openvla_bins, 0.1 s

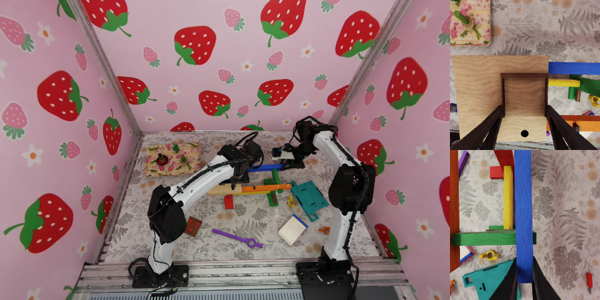R 262 76 902, -47 57 67, -7 -78 62, 20. L 28 115 812, -6 32 94, 99 -7 9, 68. Camera 893, 0 -63 -78

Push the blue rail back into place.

128 128 128 128 130 127 0 127 129 130 128 130 128 72
